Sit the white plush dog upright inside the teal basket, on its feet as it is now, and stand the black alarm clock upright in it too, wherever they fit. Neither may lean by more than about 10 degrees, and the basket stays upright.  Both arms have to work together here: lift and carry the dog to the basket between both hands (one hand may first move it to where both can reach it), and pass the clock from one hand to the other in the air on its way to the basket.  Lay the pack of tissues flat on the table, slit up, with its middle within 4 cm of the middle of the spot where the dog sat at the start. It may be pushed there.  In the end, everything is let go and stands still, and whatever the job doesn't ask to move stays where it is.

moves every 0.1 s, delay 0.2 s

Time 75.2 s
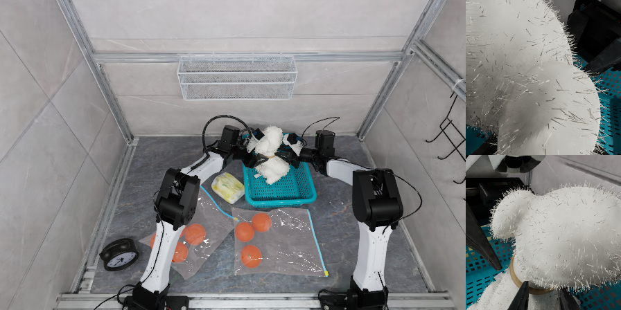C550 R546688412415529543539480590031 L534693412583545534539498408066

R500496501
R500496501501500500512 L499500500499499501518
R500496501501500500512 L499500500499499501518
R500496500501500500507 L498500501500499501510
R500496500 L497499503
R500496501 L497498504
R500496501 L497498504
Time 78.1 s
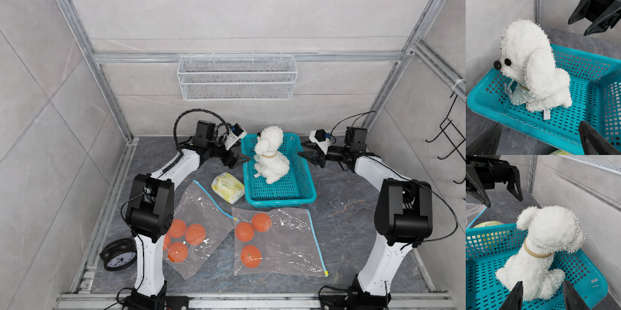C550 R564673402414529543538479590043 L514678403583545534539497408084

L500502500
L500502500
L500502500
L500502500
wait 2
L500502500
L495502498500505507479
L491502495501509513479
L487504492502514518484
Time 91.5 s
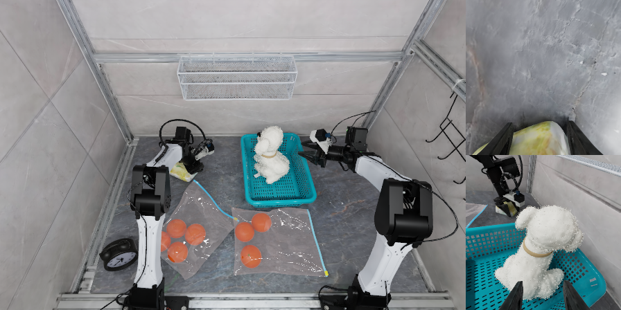C550 R565673402414529543538479590043 L462722417524590535550519416058

L507494499
L507494502501501497500
L507493504502501497500
L507494504502501497500
L506494505502501497500
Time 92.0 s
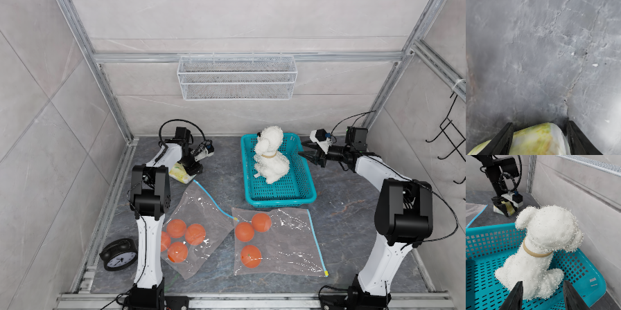C550 R565673402414529543538479590043 L462722415524592532550517415058

L505494506503500498500
L503493507503500498500
L502493508504500499500
L501493508504500499500
L501494507504500499500
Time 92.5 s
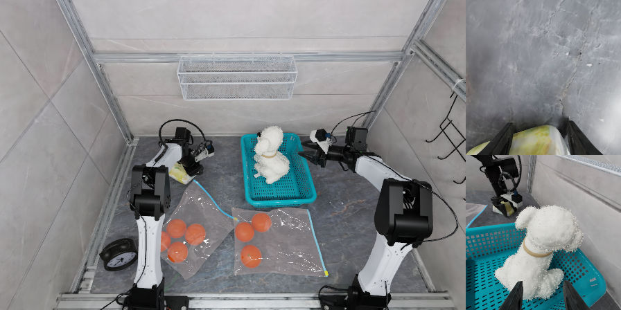C550 R565673402414529543538479590043 L463722414526592531549515414058

L501494507503500500500
L501495507503500500500
L500495506
L499499503
hold
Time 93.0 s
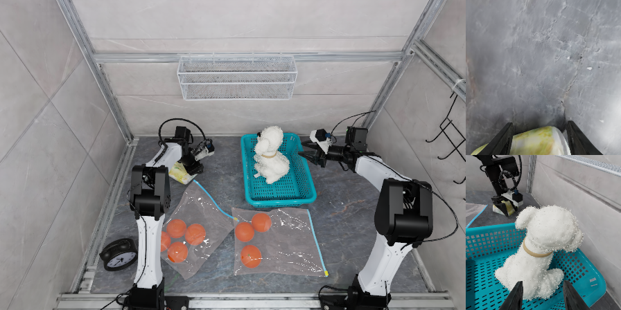C550 R565673402414529543538479590043 L463720416526591533549517415058

hold
hold
hold
L505487501
L511473502
L510454497
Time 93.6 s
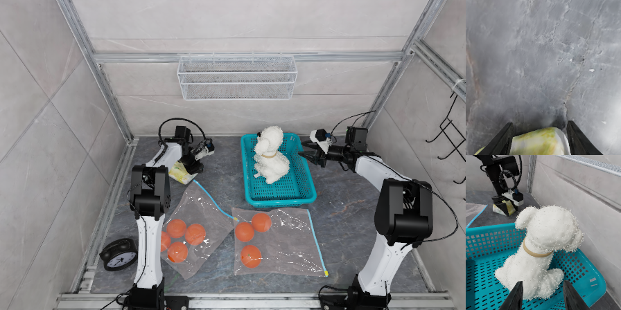C550 R565673402414529543538479590043 L464718417526590534549518415058

L508445488
L491449470494497504507
L476449459492496506507
L468459455491495508516
L464472455490495509513
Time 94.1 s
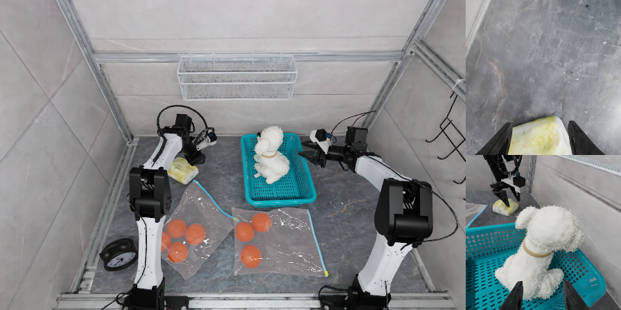C550 R565673402414529543538479590043 L465698413525590535549519415067

L461485455489495510507
L470499463489497509500
L472500462489498509505
L472497461490499509505
L468494455490498510500
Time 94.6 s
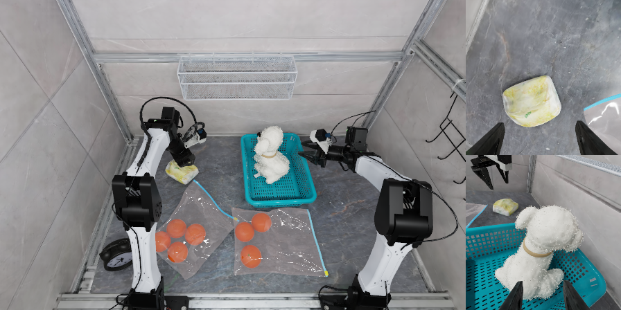C550 R565673402414529543538479590043 L455690403517594530553517417079

L473492464493499508500
L474494463493499508500
L474499460491499509500
L471501453489499509500
L475501462491499508500
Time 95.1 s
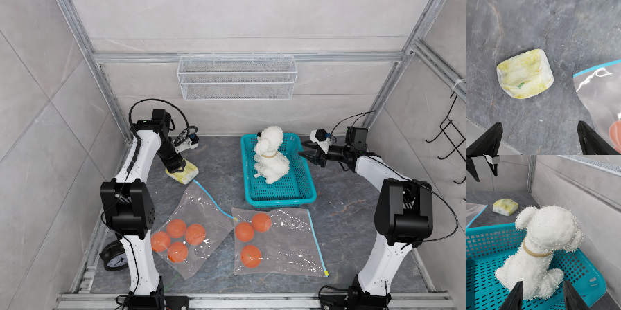C550 R565673402414529543538479590043 L446686390509597524554516417081

L476501460492499508500
L477503457491499508500
L475504450489499509500
L478502461491500507500
L479504459491500507500
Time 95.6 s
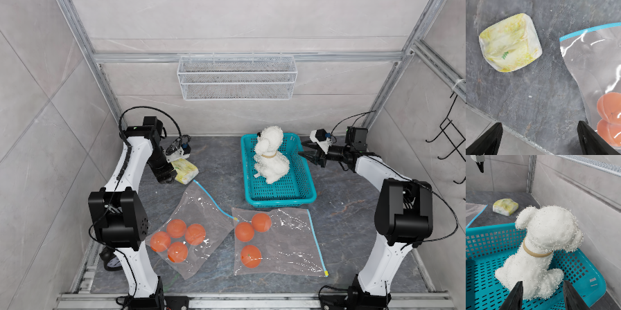C550 R565673402414529543538479590043 L438685376501598517555514418081

L479507456490500508500
L478509448488500508500
L482506459490500507500
L483506458490500507500
L483507454489500507500
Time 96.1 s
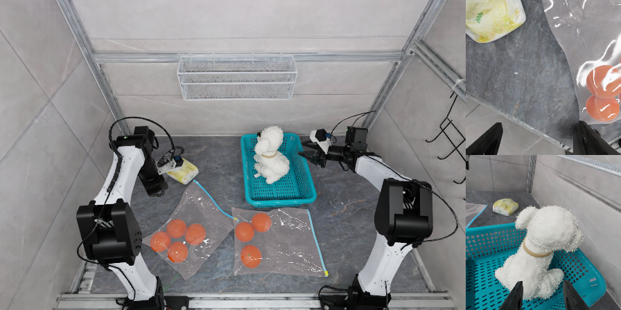C550 R565673402414529543538479590043 L432686364496599511556512418081

L481509446488500507500
L484505456490501506500
L485504455489501506500
L486505453488501507500
L486507445486501507500
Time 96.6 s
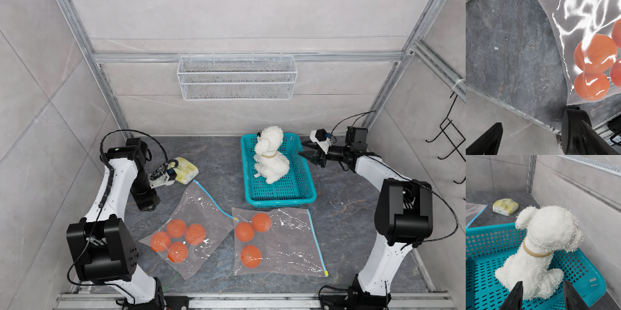C550 R565673402414529543538479590043 L427687350490599505556510418081

L488505452487501506500
L489504457488501505500
L490505462488501504500
L491506462488501504500
L492504465489501504500
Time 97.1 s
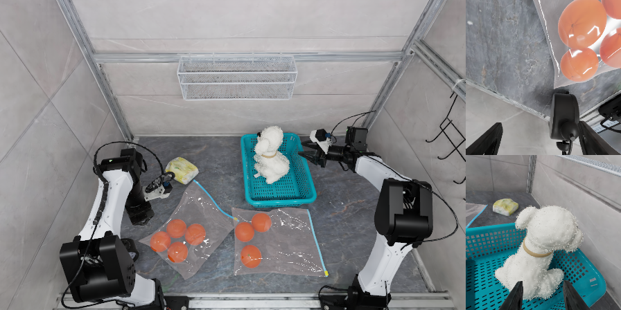C550 R565673402414529543538479590043 L424687338485599498556507418081

L493504468490501503500
L494503471490501503500
L495504473490501502500
L496504474490501502500
L495504474490501502500
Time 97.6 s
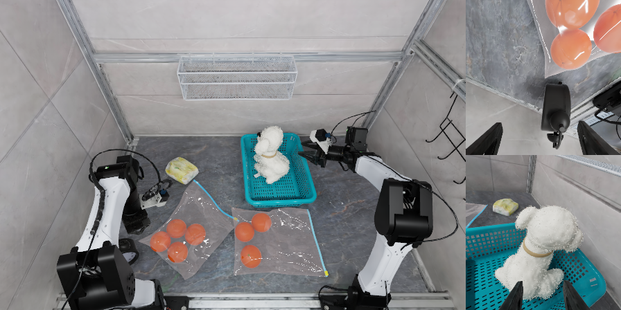C550 R565673402414529543538479590043 L422687332483598495557505418081

L495504474490501502500
L496504476491501502500
L497504479491501502500
L498503481492502502500
L498503483492501501500
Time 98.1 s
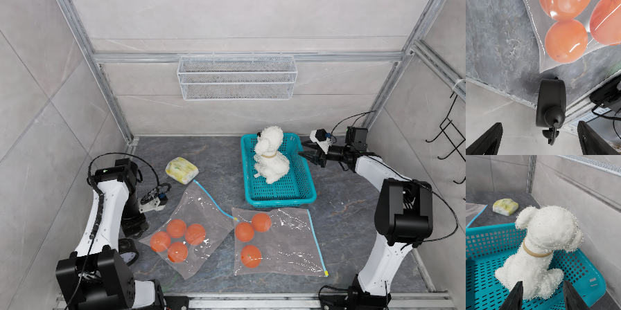C550 R565673402414529543538479590043 L422687329482598493557504418081

L498504483492501501500
L498504484492501501500
L498503486493501501500
L499501491495501501500
L499501495
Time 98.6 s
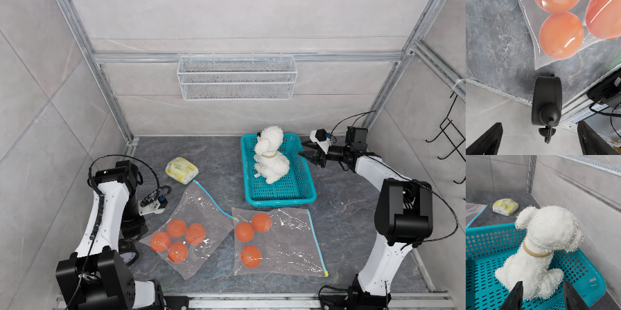C550 R565673402414529543538479590043 L421688326481597488556501417081

L500501497
hold
hold
hold
hold
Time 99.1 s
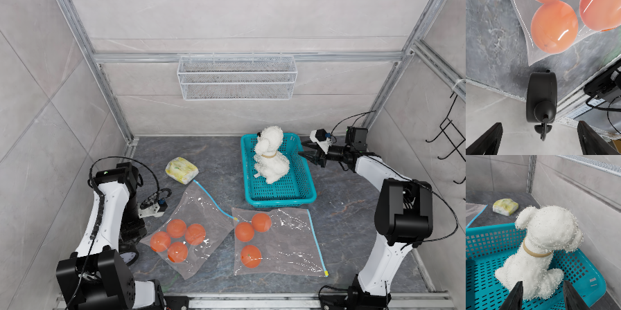C550 R565673402414529543538479590043 L421688324480597485555499417081

L494513496497502502500
L489523492494503505500
L486527491493503506500
L485524497497503506500
L486522502500502504500
L488520504501502503500
L491514506501501502500
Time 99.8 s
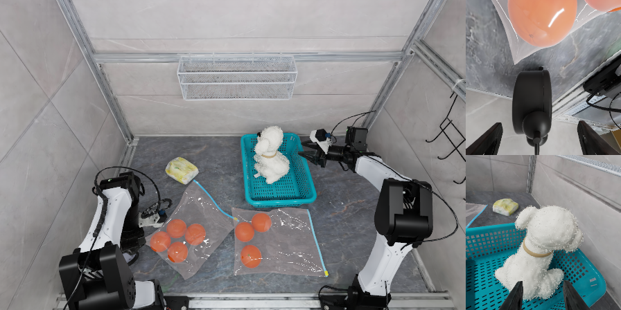C550 R565673402414529543538479590043 L418697318476594477553493416081

L493512507
L494512505
L495513503
L495512503
L495511504
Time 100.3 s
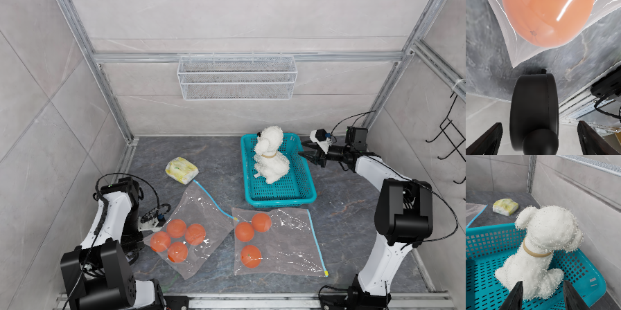C550 R565673402414529543538479590043 L416702318474594477553494415081

L495511504
L495509504
L496506504
L497504505
L498504504
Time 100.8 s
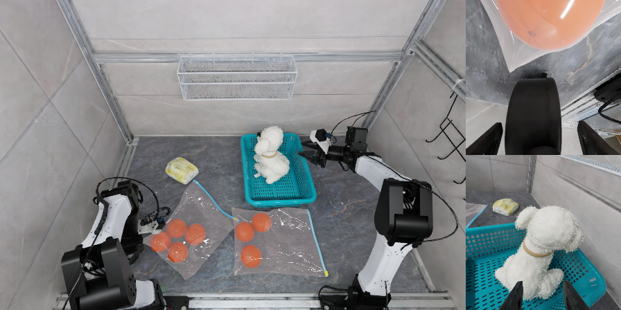C550 R565673402414529543538479590043 L415704318474594478553494415081

L498503503
L498503503
L498503503
L499502502
hold
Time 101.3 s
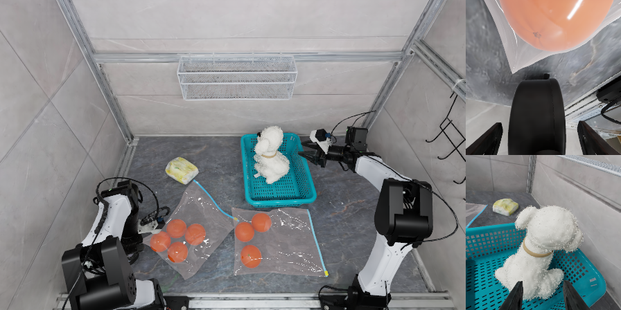C550 R565673402414529543538479590043 L414705319474594478553495415081

hold
hold
hold
L500500499500500500460
L500500499500500500460
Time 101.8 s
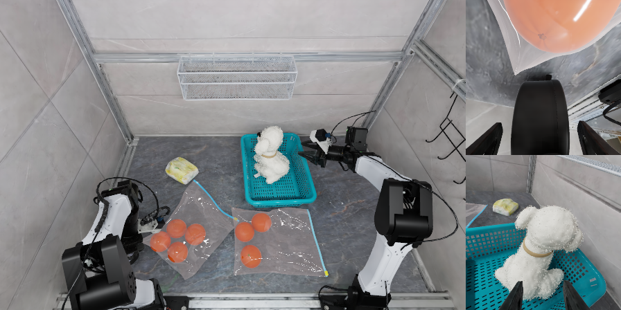C550 R565673402414529543538479590043 L414705319474594478553495415081

L500500500500500500460
L500499500500500500460
L500499500500500500460
L500499500500500500460
L501485501501500500490
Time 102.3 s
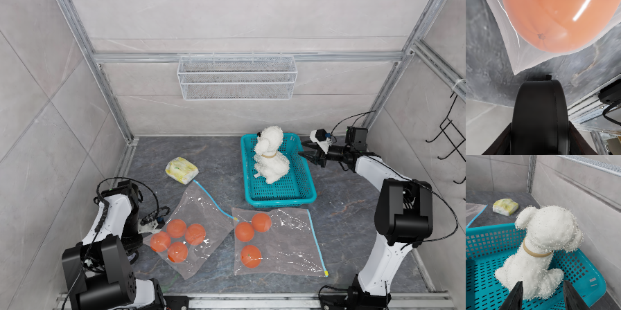C550 R565673402414529543538479590043 L414705319474594478553495415052

L502470503
L503467503
L506460507504500498490
L511458507504500496490
L515452509505500495490
L513463506504500496490
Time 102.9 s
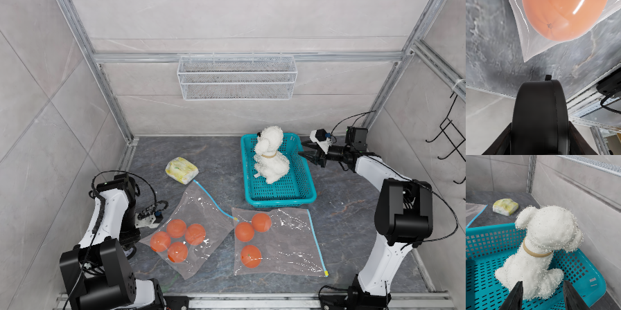C550 R565673402414529543538479590043 L414694323475595481552497415052

R495499496499499499500 L516466506504496495490
R490498492498499498500 L519466507505492494490
R491498492 L517469508505492496490
R488496490498498498509 L518477511505487496490
R486493487498497497509 L519486511504481495490
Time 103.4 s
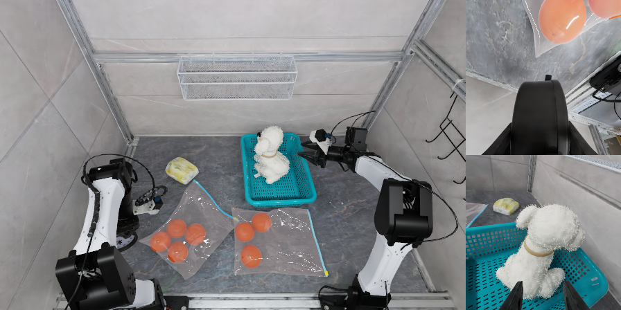C550 R563674401414530542538481591045 L419681328479597489555502417052

R484491484498497496509 L521488516506476495490
R482487483499497496500 L521488520508472496490
R482484483500497495507 L522488520509470496490
R483485484500497495500 L522488520509469496490
R484487484499497495507 L523488520508469496490
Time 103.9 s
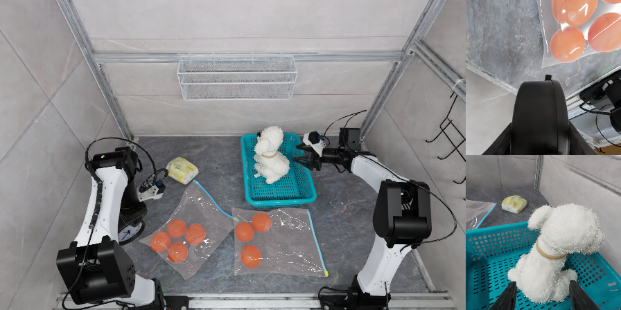C550 R558674397414535537533484593058 L424679334484598490573505432052

R485488485499497496500 L523488520508469496490
R485487485499497496506 L524490520507469495490
R484486484499497496500 L524491519507469495490
R484485484500497495507 L525492519506468494490
R484484484500497495505 L527492519505468494490
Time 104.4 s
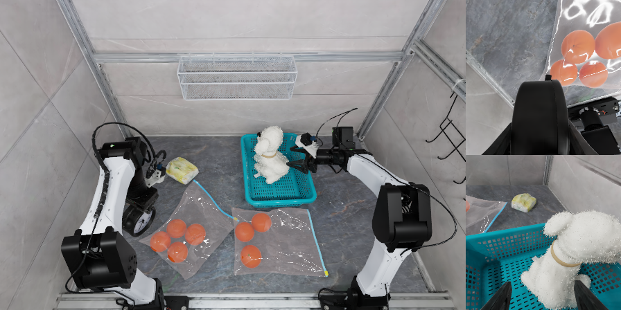C550 R552674392414540531529487595068 L431677342490599494592507460052

R484485484500497496507 L528492519505468493490
R485486485499497496505 L528493518505468493490
R485487484499497496505 L528492517504468493490
R485486484499497496500 L528492518504468493490
R485486483499497496500 L529492519504468492490
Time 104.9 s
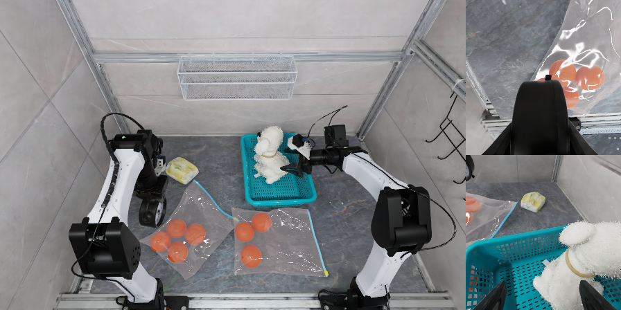C550 R545672388415545526524489597078 L440676349496600496600503495052

R485485483500497496500 L530493518503468492490
R485485484500497496500 L531492518503468492490
R485485484500497495500 L532492518502469492490
R485485484499497496500 L533493517501469492490
R485486483499497496500 L533494516500468491490
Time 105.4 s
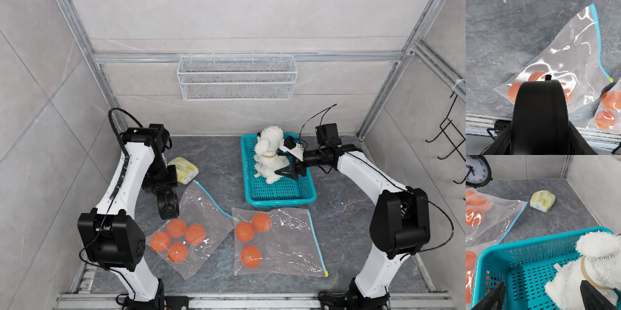C550 R538671382416551520518492598079 L450675355504600498595497532052

R486487483499497496500 L534495515499468491490
R486487483499497496500 L534495515499468491490
R486486483499497496500 L535494515499469491490
R486486483499497496500 L535494515499469490490
R486486483498497496500 L536494515498469490490
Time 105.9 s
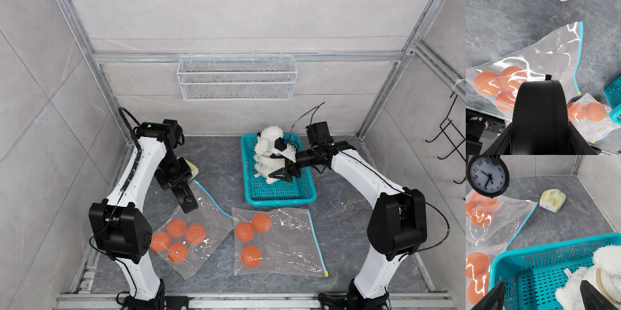C550 R532670378418555514513494599079 L460676359510599498579493560052

R486487483498497496500 L537494514498469490490
R486489483498497496500 L538494513497469491490
R486491482497498496500 L538494511495469491490
R486492483496498496500 L539494511494469490490
R487492484496498496500 L538495510494470490490
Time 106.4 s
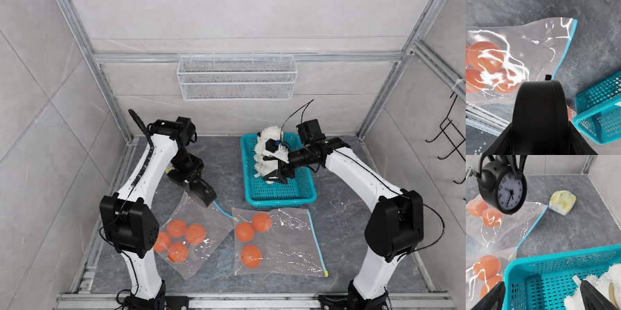C550 R525667372420559508507496600079 L472676363518598498551493586052

R488492485496498496500 L537495508493471490490
R489496486496499496500 L534494507494474491490
R491500488495499496500 L531493507495478491490
R494502492496500497500 L523493505497484493490
R495501494496500497500 L521492505498487493490
